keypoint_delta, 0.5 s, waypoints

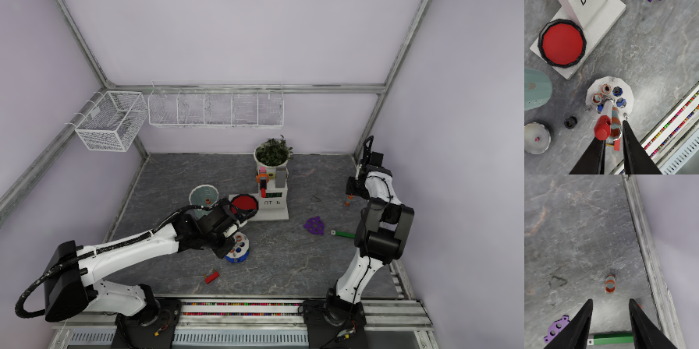R 391 771 557, 11 90 42, 96 1 -27, 48. L -111 750 324, 31 91 29, 67 1 -75, 19. Camera 886, 0 77 64, 100 0 0

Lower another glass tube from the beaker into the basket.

R500500500505500501496500503 L499514501489499512515501484
